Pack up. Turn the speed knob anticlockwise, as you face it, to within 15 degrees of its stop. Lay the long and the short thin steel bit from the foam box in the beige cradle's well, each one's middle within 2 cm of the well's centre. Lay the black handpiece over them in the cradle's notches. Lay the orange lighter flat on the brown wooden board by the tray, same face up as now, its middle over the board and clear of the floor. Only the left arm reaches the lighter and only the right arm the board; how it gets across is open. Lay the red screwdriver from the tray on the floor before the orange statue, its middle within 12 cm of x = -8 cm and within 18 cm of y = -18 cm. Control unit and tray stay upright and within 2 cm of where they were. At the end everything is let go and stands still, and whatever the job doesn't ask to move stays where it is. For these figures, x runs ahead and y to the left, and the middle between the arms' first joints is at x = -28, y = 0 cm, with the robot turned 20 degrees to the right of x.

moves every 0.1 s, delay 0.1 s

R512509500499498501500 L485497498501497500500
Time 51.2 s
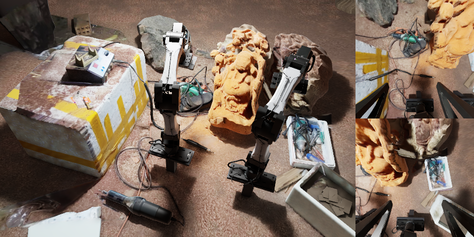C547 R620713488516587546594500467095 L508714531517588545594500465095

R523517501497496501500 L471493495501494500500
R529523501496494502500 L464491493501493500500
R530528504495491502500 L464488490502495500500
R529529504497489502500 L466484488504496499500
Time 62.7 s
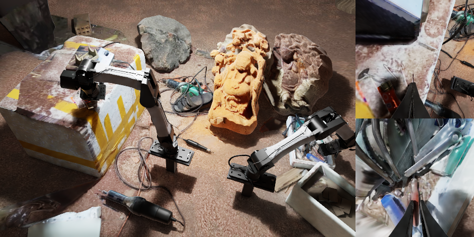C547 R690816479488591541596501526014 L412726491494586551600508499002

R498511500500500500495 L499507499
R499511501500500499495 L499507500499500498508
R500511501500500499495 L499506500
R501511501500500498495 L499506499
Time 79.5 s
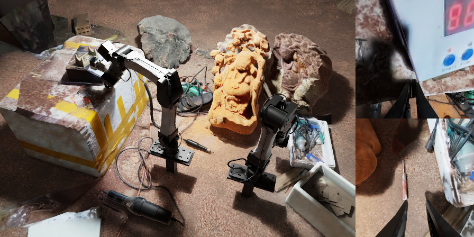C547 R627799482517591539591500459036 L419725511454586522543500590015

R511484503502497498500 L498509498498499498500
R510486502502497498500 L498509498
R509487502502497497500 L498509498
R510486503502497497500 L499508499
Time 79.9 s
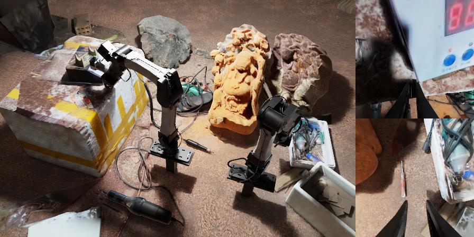C547 R629796480516591538592501460036 L419725511454586522543500590015

R512485505502498497500 L499508499
R512486505503498497500 L499508499
R510489506503498497500 L499508499498500499495
R508492506503498497500 L499508499498500499495
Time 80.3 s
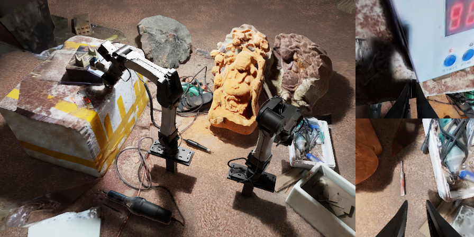C547 R630793479516591538592501460036 L419726511454586522543500591014

R507493507502498496500 L500508499498500498495
R508492507503498496500 L500508500498501498495
R509492507503498496500 L501508500499501498495
R508493507503498496500 L502508501499501497495
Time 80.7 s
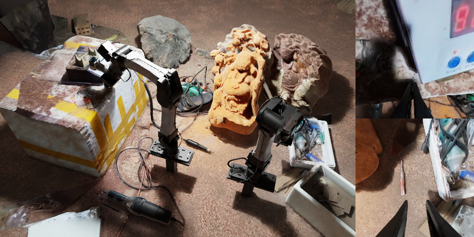C547 R630793479515591538592501461036 L418725510452585520541502591004

R507494506502499497500 L503508502500502497500
R505496504 L503508503500502497500
R503497503 L503508502500502497500
R502499502 L503508503500502497500
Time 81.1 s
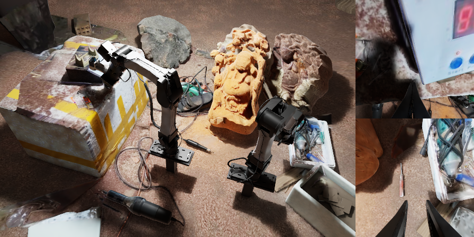C547 R632792481517590540593499462036 L418726510452585519541503591001

L503508502500502497508
L503508502500502497500
L503508502500502497500
L503508502500502496500
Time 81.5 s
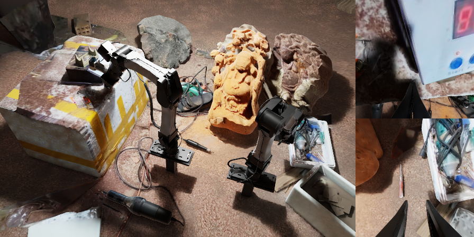C547 R632791481517590541593499462036 L418726510452585519541503591002

L503508503500502496500
L503508503500502497500
L504508503500502497500
L503508503500502497500
L503508502500502496500
L503508502500502496500
L503508502500502497500
L504508503500502497500
L504508503500502497500
L505496496499505498500
L506484488498509499500
L509479480496516501500
L511474471494522504500
L513472471494526509500
L515468475495529512500
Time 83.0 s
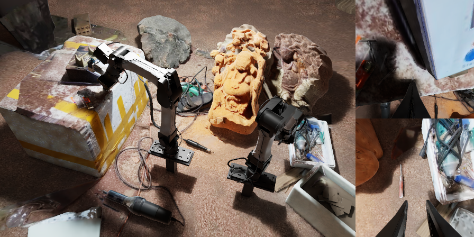C547 R632791481518590541593499462036 L417725504455587519550507586002

L515467482495530514500
L514470487495531514500
L510471494494531514500
L508469499494531514500
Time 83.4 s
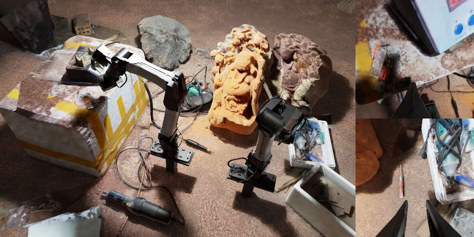C547 R632791481518590541593499462036 L418719496451584524567518572002

L505461508495530515500
L502452514496530517500
L497447522496530517500
L496450526496530516500
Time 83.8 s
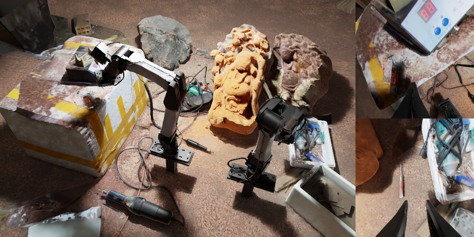C547 R632791481517590540593499462036 L417711497449581530580531551002

L496453531496529515500
L499455535496529514500
L501458537496529514500
L501460536496529514500
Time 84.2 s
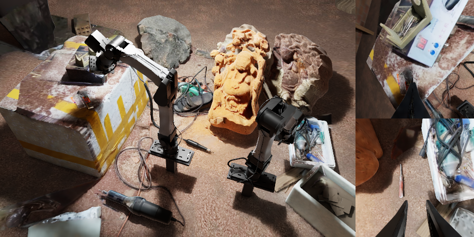C547 R632791481517590540593499462036 L411700506447576538585544529002

L502466532496529514500
L503469530497528515500
L504473526497528516500
L505473525497528516500
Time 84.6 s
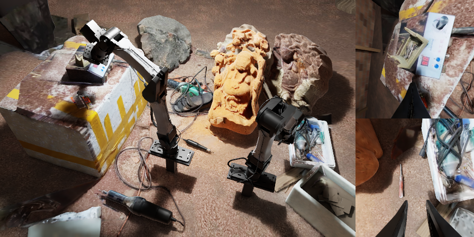C547 R632791481517590540593499462036 L406694516449572546583556505002

L503473524497528518500
L502474524497528518500
L503478522497528518500
L502478520498527518500
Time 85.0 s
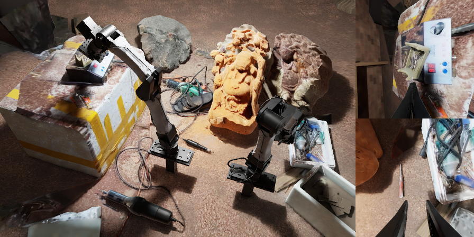C547 R632791481517590540593499462036 L402691523450569553574566484002

L506481514499522514500
L507482512500518512500
L508484510501515510500
L508486509501514508500
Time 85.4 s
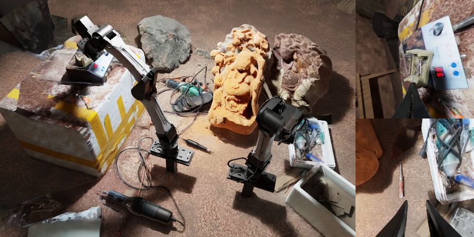C547 R632791481517590540593499462036 L400691527453566558563571469002

L506487508501513508500
L505488509501512507500
L507489508501511506500
L508486507502510506500
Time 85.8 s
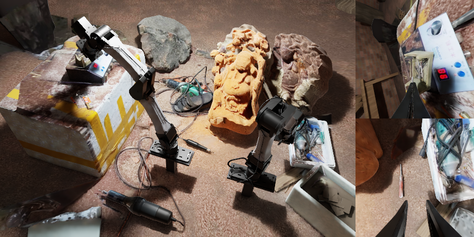C547 R632791481517590540593499462036 L398692530455566560557573462002

L511485504503508505500
L512483502503507504500
L512483502504506504500
L512481502505506504500
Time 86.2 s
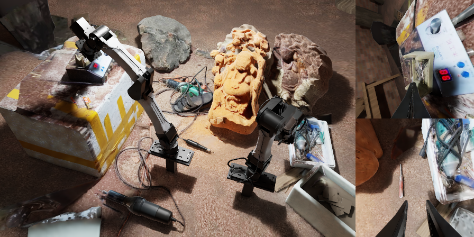C547 R632791481517590540593499462036 L397694530456567560555573459002

L512483502504505503500
L512477501505504505500
L511477499504503505500
L507488498502502502500
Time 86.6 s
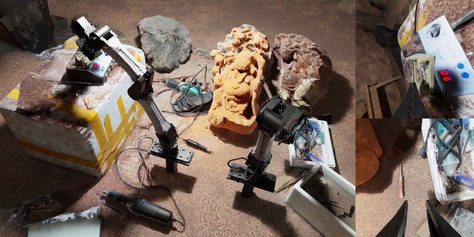C547 R632791481517590540593499462036 L399691531457565563552575459002

L504495499
L501503500
L499509500498499497500
L498508500
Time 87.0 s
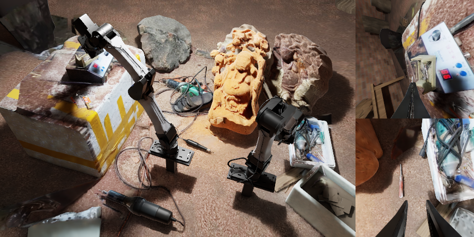C547 R632791481517590540593499462036 L401687531457562566549577460002

L497507500
L496506500
L495505500
L496503501
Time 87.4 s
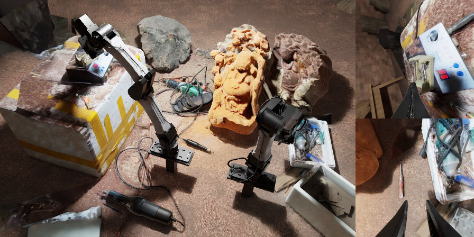C547 R632791481517590540593499462036 L401688531458563565550576459002

L497501500
L498499499
L499499498
hold
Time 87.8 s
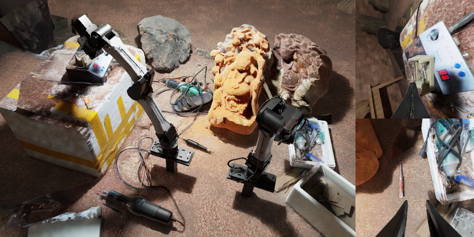C547 R632791481517590540593499462036 L401689531458563565550576459002

hold
L498507503500500498500
L497514505499501497500
L496518507498501496500
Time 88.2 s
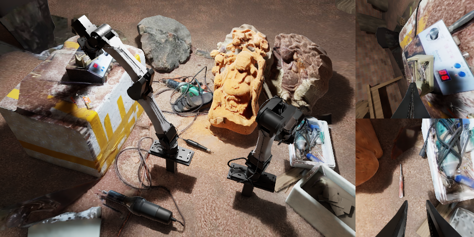C547 R632791481517590540593499462036 L400691531459565564552574458002

L498510507499501498500
L499502507500501500500
L498506509500502499500
L498510509
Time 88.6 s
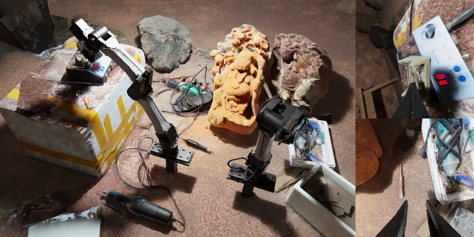C547 R632791481517590540593499462036 L399696532461568562555571456002

L498513507499501497500
L500509506
L501498505
L501498505
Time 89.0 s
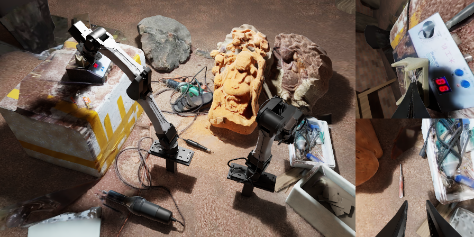C547 R632791481517590540593499462036 L398700533464571561557568454002

L501497504
L501497503501501501514
L502497503501501501508
L502497503
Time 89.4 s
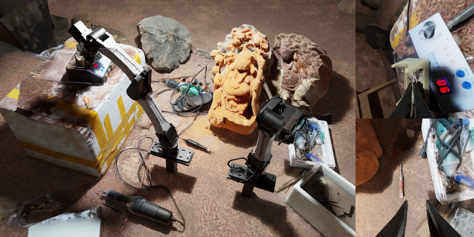C547 R632791481518590540593499462036 L398700534464571561557568455009

L501497502
L501497501
L501497500
L501497500
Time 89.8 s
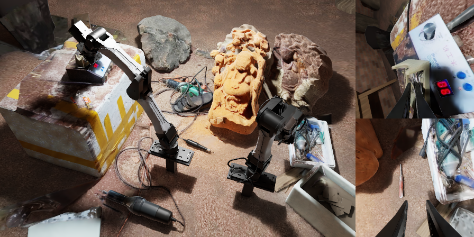C547 R632791481517590540593499462036 L398700535464570561557568454010

L503489496501500502500
L505482493502499504500
L507477490503499505500
L507480487502499504500
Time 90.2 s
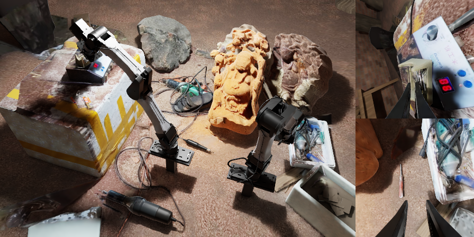C547 R632791481518590540593499462036 L398697534462568563554571456010

L516477491499497507500
L524476495495495510500
L532483503489493511532
L536491513485492512532
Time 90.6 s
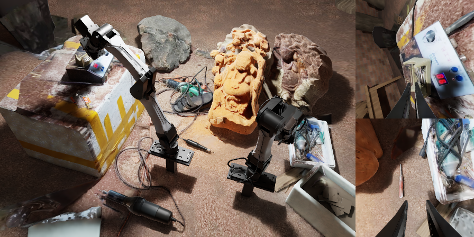C547 R632791481518590540593499462036 L404691533457566561550574455017

L521501509487492508518
L513514508485489506500
L511519508484488506500
L511518508485489506500
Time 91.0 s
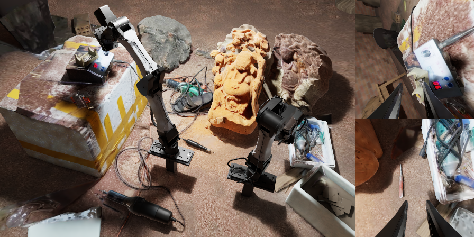C547 R632791481518590540593499462036 L414689541449568553544574448041

L514517510485490506500
L507518505485488507500
L503520503485488506500
L497524503486490504500
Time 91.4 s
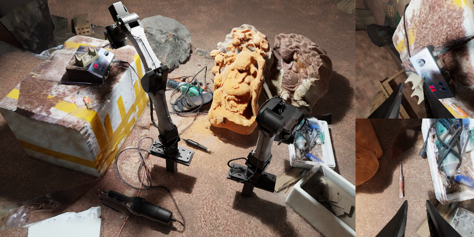C547 R632791481518590540593499462036 L422692547442569542542570442041

L491524501487491503500
L488521499489492502500
L490518498491494502500
L493515500492496502500
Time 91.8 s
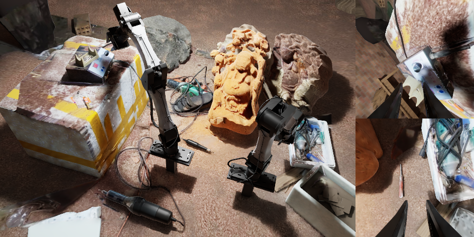C547 R632791481518590540593499462036 L421698549438571532543566438041

L494515500493497501500
L494513501494497502500
L493515502493497501500
L493515503494497501500
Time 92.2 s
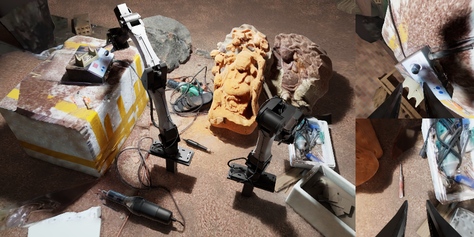C547 R632791481518590540593499462036 L420700549436572528544564437041

L494511502495497501500
L495508500496498501500
L496507500496498501500
L496507500496498500500
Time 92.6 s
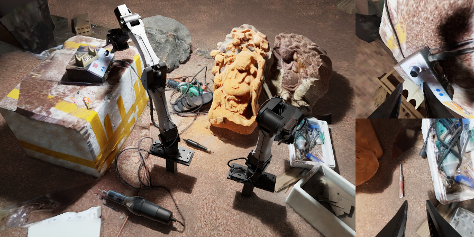C547 R632791481518590540593499462036 L420701550436572526544563436041

L496507500496498500500
L497507499497499500500
L499506497497499499500
L500502497
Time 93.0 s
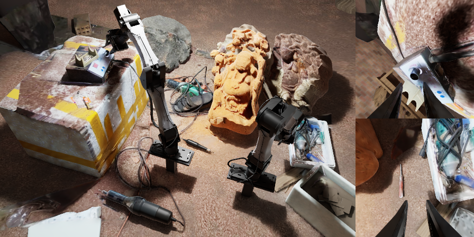C547 R632791481518590540593499462036 L419704550436573523545561435041

L501494497
L500497499
hold
hold
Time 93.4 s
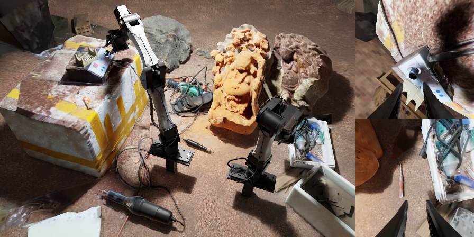C547 R632791481518590540593499462036 L419703550435573523545561435041

L496503501
L493505502499499500500
L491508503
L490510504498499499500
L490511504
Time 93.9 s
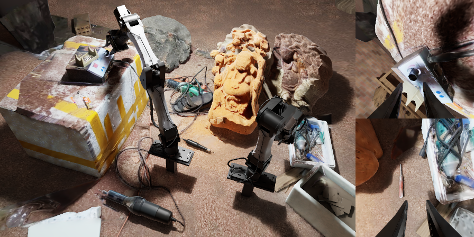C547 R632791481518590540593499462036 L419704550435573523545560434041

L490509503
L491509500498498499500
L491508500
L490510501
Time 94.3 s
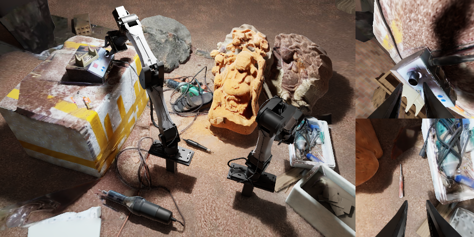C547 R632791481518590540593499462036 L417706551436574521546559434041

L492509500
L493507501
L494501501
L495499501501499500495
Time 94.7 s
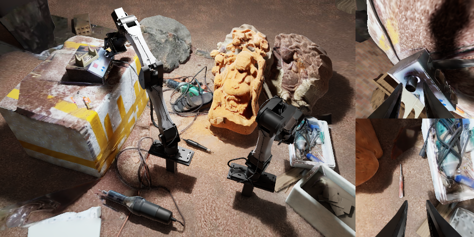C547 R632791481518590540593499462036 L416708551437575519547557433041

L495499500501499500495
L495500500500499500494
L497505498499500499494
L499504499499500499494
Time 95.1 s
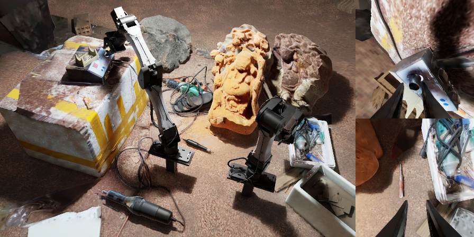C547 R632791481518590540593499462036 L415707552436574520547559434035

L500503500499500499494
L501493500502501501494
L501495501502501501494
L501501500500501500494
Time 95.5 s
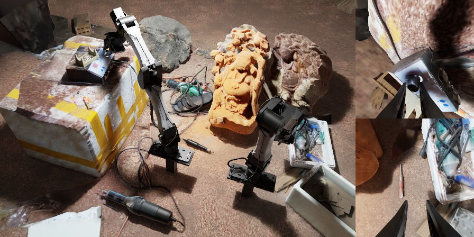C547 R632791481518590540593499462036 L414708551436575519548558434026

L501497500501500500494
L502493499502500501494
L502493499501501501495
L502494499501500501495
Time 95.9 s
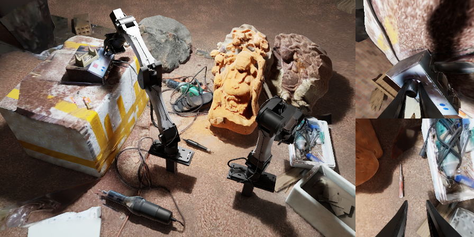C547 R632791481518590540593499462036 L414710552437575518548557433024

L502494499515485497507
L501494499528470493500
L501494499539456490500
L501494499546449489500
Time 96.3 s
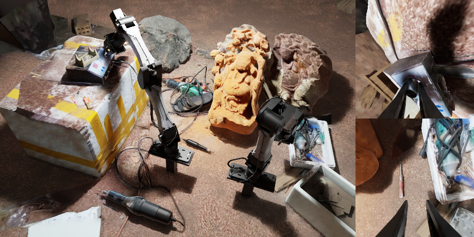C547 R632791481518590540593499462036 L414710552437575518559562448024

L501494499549446488500
L500494500550444488500
L500494500551443488500
L500494500551442487500
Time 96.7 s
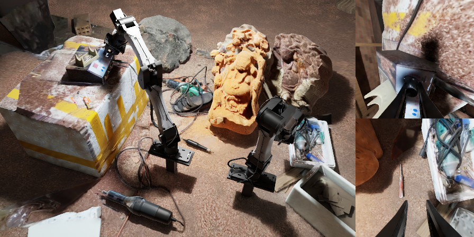C547 R632791481518590540593499462036 L414710551437576518578562511023

L498494499551442488507
L498494499550442488500
L497495500550441488500
L497495499550441488507
